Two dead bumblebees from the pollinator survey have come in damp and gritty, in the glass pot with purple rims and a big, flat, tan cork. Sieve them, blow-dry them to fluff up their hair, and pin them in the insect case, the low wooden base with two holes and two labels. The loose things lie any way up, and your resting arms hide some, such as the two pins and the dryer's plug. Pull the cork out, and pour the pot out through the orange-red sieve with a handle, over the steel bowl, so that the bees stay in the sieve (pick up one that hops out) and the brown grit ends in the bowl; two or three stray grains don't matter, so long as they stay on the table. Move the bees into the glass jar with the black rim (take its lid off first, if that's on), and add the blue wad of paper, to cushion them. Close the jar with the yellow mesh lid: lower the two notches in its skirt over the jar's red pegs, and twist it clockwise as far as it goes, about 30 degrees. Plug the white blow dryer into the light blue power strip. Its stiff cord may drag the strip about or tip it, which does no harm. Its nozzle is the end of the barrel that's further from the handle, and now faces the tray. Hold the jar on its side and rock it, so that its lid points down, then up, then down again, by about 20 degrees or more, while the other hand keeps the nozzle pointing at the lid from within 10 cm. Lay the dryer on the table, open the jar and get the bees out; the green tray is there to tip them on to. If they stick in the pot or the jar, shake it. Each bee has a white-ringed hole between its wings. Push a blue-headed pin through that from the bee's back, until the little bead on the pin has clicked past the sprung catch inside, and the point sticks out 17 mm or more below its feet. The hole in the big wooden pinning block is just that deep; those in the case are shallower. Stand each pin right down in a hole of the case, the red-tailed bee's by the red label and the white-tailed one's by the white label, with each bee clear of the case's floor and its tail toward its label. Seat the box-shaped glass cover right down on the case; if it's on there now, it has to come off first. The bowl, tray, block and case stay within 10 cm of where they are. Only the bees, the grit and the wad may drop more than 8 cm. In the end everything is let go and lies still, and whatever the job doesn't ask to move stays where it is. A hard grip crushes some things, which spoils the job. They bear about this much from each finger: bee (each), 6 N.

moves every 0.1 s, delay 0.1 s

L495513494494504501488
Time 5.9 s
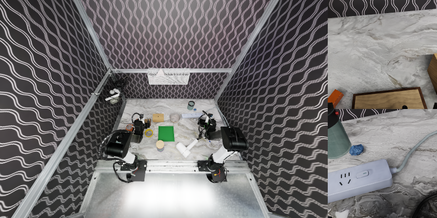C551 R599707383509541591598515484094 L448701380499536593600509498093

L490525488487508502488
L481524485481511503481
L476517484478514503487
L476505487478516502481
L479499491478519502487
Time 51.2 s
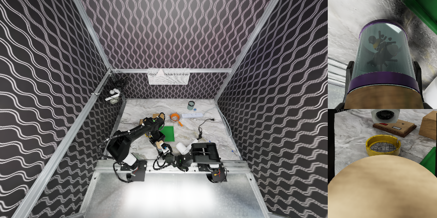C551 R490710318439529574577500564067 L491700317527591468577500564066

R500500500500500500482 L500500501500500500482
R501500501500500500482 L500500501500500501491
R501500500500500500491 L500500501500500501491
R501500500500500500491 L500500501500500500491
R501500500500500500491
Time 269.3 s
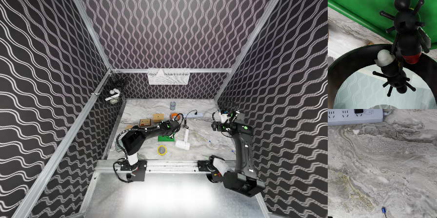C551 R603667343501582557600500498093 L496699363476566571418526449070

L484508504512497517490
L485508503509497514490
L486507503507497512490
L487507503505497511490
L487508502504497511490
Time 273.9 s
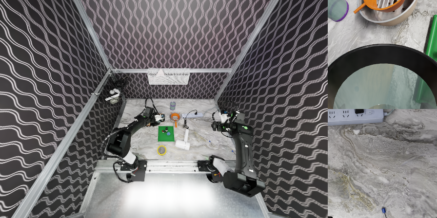C551 R603667343501582557600500498093 L486695377549573548527539412070

L499471535504499463490
L496475537504501465490
L494474537505503466490
L498471531507505471490
L497467533509507473490
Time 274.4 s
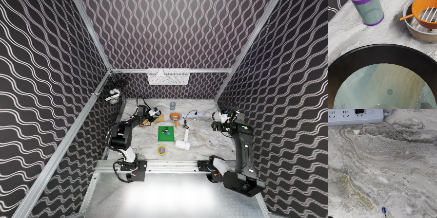C551 R603667343501582557600500498093 L478696390563557554550523417070

L496463537511508474490
L491463542512508475490
L495466529512508480490
L495470526511509482490
L495472526511510483490
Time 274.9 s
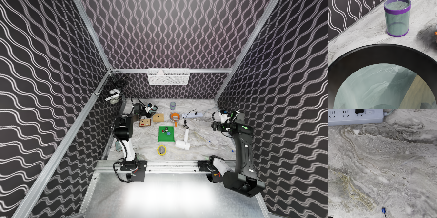C551 R603667343501582557600500498093 L471697404570542557558512420070

L489475534511510482490
L490476526510509485490
L489479524509509486490
L491480524510510487490
L488482531511511487490
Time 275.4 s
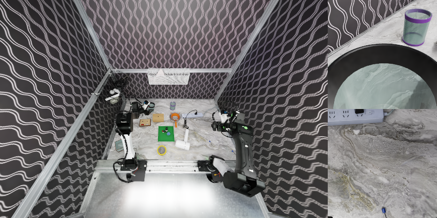C551 R603667343501582557600500498093 L465699416575531558560504420070

L489484523510510489490
L488490520508510490490
L489493519508511492490
L489495523509511492490
L490496517509510494490
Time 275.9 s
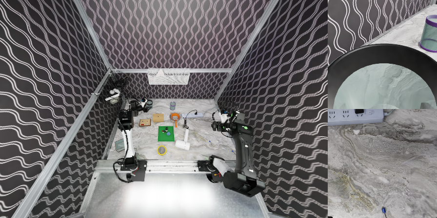C551 R603667343501582557600500498093 L459703429578523558560500420070

L494499507508509495490
L499499500508510496490
L502496498509510497490
L502495498509510497490
L501492497509509497490
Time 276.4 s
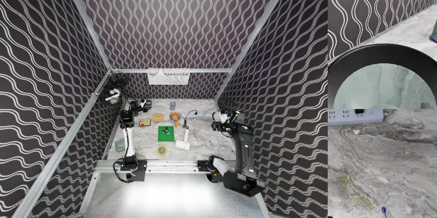C551 R603667343501582557600500498093 L456711434579521558559497420070

L501491497509508498490
L501494495508508498490
L501497495507508498490
L501499495506507498490
L501501495505507498490
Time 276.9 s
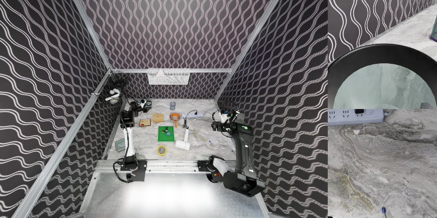C551 R603667343501582557600500498093 L457712434580518557558500419070

L500502494504507498490
L500501494503506498490
L500501494502506498490
L500501494502506498490
L500501494502506498490
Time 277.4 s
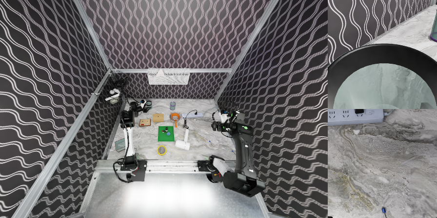C551 R603667343501582557600500498093 L457712434581517557557502418070

L500501494502506498490
L500501494502505498490
L500501494501504499490
L501501495500503499490
L501501496
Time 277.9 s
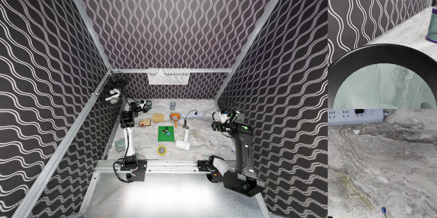C551 R603667343501582557600500498093 L456712434583514554555503416070

L502501498
L502501499
hold
hold
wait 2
L501501499500500500524
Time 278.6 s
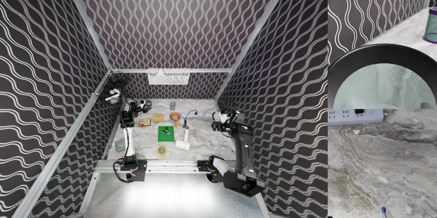C551 R603667343501582557600500498093 L456712433583514553554502416070

L501501499500500500524
L501501500500500500517
hold
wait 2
L490497490
L478496480
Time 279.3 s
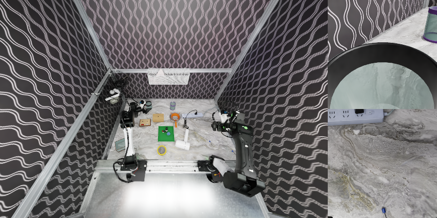C551 R603667343501582557600500498093 L456713433584514553553502415092

L473493475500500501500
L473481471502501503500
L478481464501502505500
L487480462501503506500
L496477460501505508494
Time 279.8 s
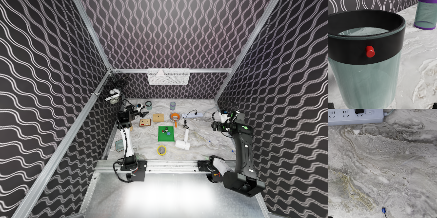C551 R603667343501582557600500498093 L448716419584519552553499415092

L501476459502506510494
L504475455502507511500
L503478463502506509500
L505482462501506509494
L506485460499505510494
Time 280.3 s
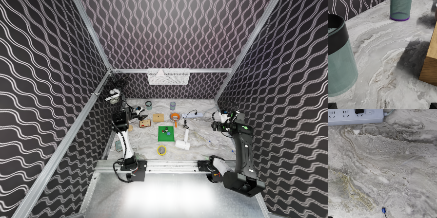C551 R603667343501582557600500498093 L450711406585527546547503412086

L508484453498506512500
L505483466499504511500
L507483466500505512495
L510487462498505513495
L514489454496506514500
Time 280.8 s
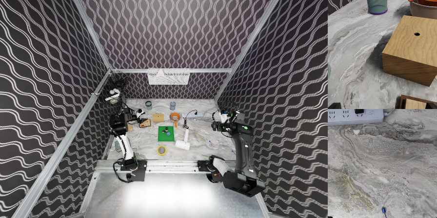C551 R603667343501582557600500498093 L452708392584538540540506409078

L517487453496507515494
L520486454497508516494
L521489454496507517500
L522491455495507517494
L523493457494507518494
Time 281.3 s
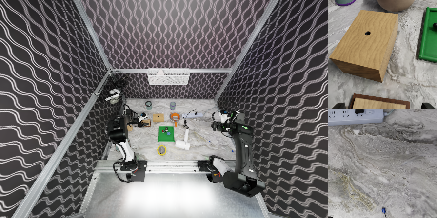C551 R603667343501582557600500498093 L460705376579553530530509405070

L523494460494507517500
L525495462494507518494
L527496463494506519494
L523496469494504518500
L525496474493504518500
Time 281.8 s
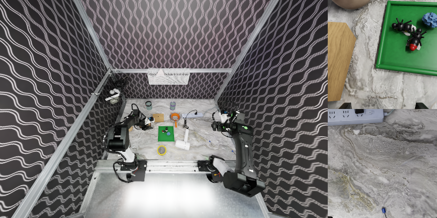C551 R603667343501582557600500498093 L474703361569571516512510401060

L526497479492503520500
L521495486494502517500
L525492496496502518500
L523495501495501519500
L520498504495501517500
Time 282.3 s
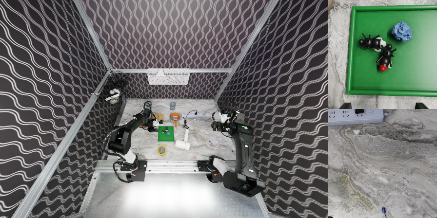C551 R603667343501582557600500498093 L486703356556583505501506400060

L516501505495500515500
L509501506495499513500
L506499508496499512500
L506497508497499510500
L506496504497500509500
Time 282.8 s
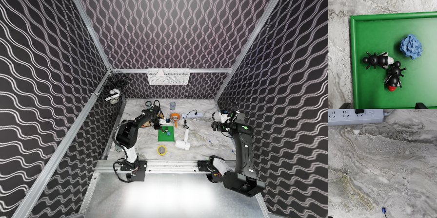C551 R603667343501582557600500498093 L496704360542591499495502400060

L503496502498499507500
L502496502498499507500
L502496502498499506500
L503495503498499506500
L503496502498499505500
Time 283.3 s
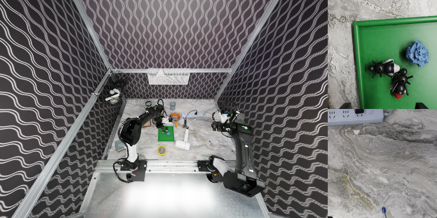C551 R603667343501582557600500498093 L498704362538593497493500400060

L500495500499499504500
L498495499499499504500
L497494499499498503500
L497494499500498503500
L497494499
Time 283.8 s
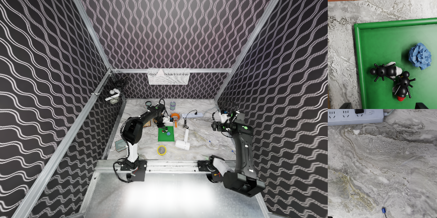C551 R603667343501582557600500498093 L499705363535594496493499400060

L498495499
L498494499
L499494500
L499496500
L500496500
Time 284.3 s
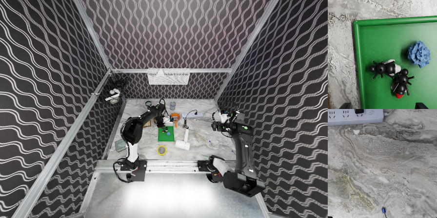C551 R603667343501582557600500498093 L499704362533594496494498400060

L500496501
L501496501
L501496501
L501497501
L501497500
L501497500
L501497500
L500498500
hold
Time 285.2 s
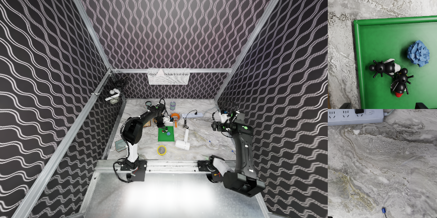C551 R603667343501582557600500498093 L499704362533594496495498400060

hold
hold
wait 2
L504508500501501507500
L508515501502502514500
L512525501502501513500
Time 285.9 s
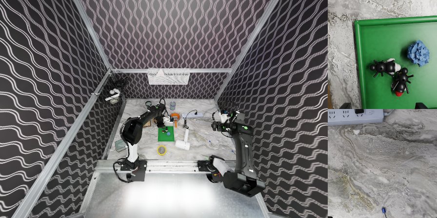C551 R603667343501582557600500498093 L499703362531595498494500400060

L511535501500500511500
L504542501498498508500
L500537502498497506500
L498534500498497505500
L498531499498498504500
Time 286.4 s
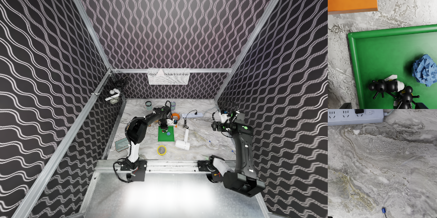C551 R603667343501582557600500498093 L504709362523597500491502400060

L499531497497499503500
L499529497497499503500
L498528497497499503500
L498526497497499503500
L498527496497499503500
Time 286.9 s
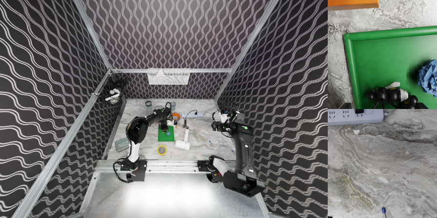C551 R603667343501582557600500498093 L505713362523597501492503400060

L498528495496499504500
L498527495496499504500
L497524496496499504500
L496522496497499503500
L496520496497499503500
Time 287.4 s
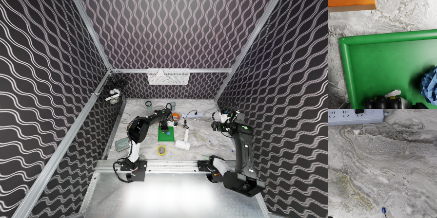C551 R603667343501582557600500498093 L506716362523597501492503400060

L495520496496499504500
L496517497497499503500
L496517497497499503500
L496515497497500503500
L497511497498500503500
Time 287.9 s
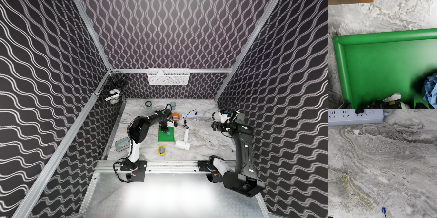C551 R603667343501582557600500498093 L505719361522597501493502400060

L497508497
L497508497
L497508497
L497508497
L497508497
L497508497
L497508497
L497508497
L497508497
L497508497
L494508497
L491509496
L491509496
L492509495
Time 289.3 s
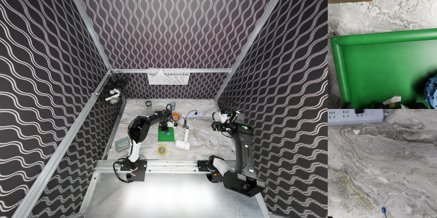C551 R603667343501582557600500498093 L505719361522598501493502400060

L493509494498500502500
L493508495498500502500
L493508495497500502500
L493508495497500502500
L493508495497500502500
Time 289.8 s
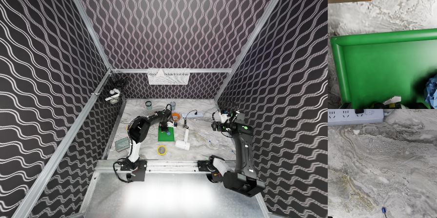C551 R603667343501582557600500498093 L505719361522597501493503400060

L493508495497500502500
L493508495497500502500
L493508495497500502500
L493508495497500502500
L493508495497500502500
L493508495497500502500
L493508495497500502500
L493508495497500502484
L493508495497500502484
L494507496498500502491
L495503498
L495503499
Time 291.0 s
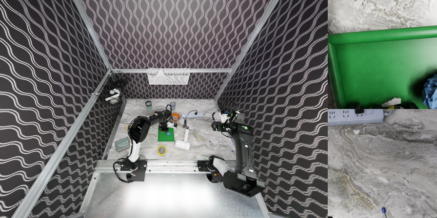C551 R603667343501582557600500498093 L505720361522598500493502400045

L496503498
L494498496
L492493493
L490481492
L489470491
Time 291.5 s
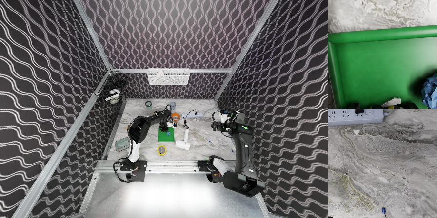C551 R603667343501582557600500498093 L504720360522598500493501400045

L493457497
L500445505
L507447511505501496500
L509456510506501495500
L505469504505501496500
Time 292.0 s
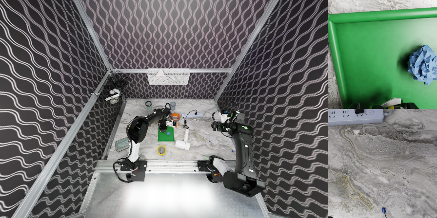C551 R603667343501582557600500498093 L501714359517598495494496400045

L506474503504501496500
L508474506506501495500
L508473507506501495500
L509475508506501495500
L508480507505501496500
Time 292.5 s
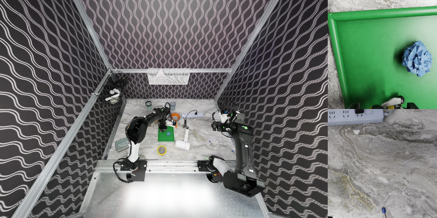C551 R603667343501582557600500498093 L500710359517598496494497400045

L505491503502501497500
L502500498
L501504497
L501504497
L501504498
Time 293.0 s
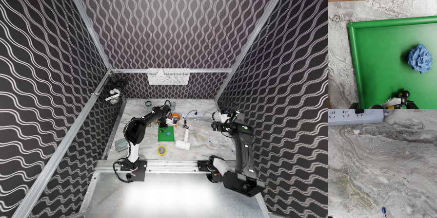C551 R603667343501582557600500498093 L502706361520598500493502400045

L501504498
L501504498
L500504498
L500504499
L500504499
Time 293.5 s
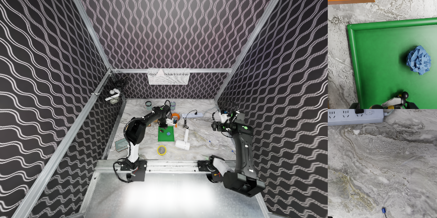C551 R603667343501582557600500498093 L502706361521598499493501400045

L500503499
L500503499
L500503499
L500502500
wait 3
L497498504500492501500
L493494509500483501500
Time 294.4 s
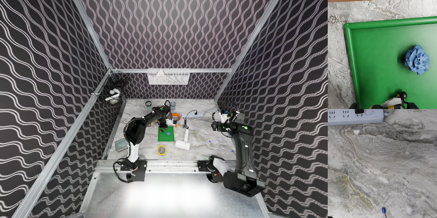C551 R603667343501582557600500498093 L502706360521598499493500400045

L491490512500476500500
L488487516500472500500
L486485520502470501500
L486482522503469501500
L487479525504468501500
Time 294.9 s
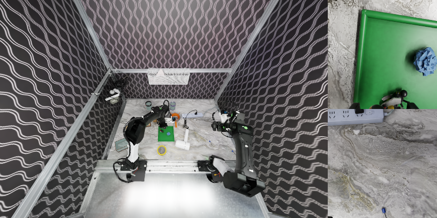C551 R603667343501582557600500498093 L499706363520598501522496402045

L487478527505468500500
L485478528505468500500
L483481526504468501500
L483481527504468501500
L483483527504468501500
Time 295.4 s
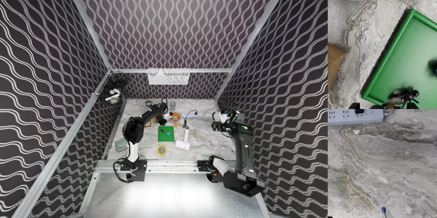C551 R603667343501582557600500498093 L496703369518598507551497414045

L482486527503467501500
L481490526502467502500
L481493525502467502500
L481495525502468503500
L481496524502468503500
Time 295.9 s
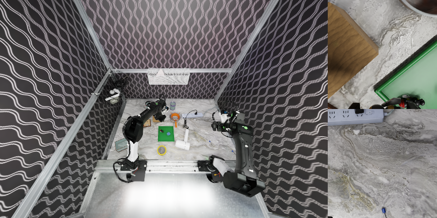C551 R603667343501582557600500498093 L491700376514598514580497440045

L482496525502468503500
L481497524502467502500
L481498522502467502500
L482499521502467503500
L483500522503467503500
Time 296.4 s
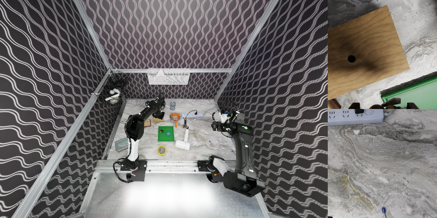C551 R603667343501582557600500498093 L487701383508598517596497471045

L485503521503470503500
L485506519503473503500
L487503516503480503500
L489503514504486503500
L491501513505491503500
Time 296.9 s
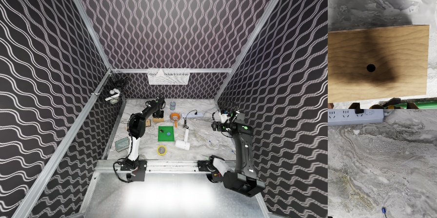C551 R603667343501582557600500498093 L486704386503599516600497496045

L491502512505494503500
L491505510504495504500
L490508508503496504500
L490510506503496504500
L490509506503496504500
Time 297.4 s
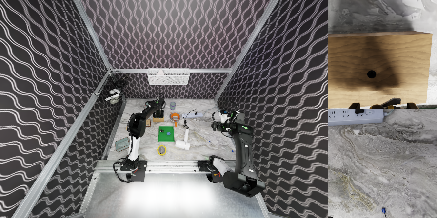C551 R603667343501582557600500498093 L486705387504598518600497499045

L490506507503496504500
L491501508503497504500
L491499509503497504500
L491500508503497504500
L491500508503497504500
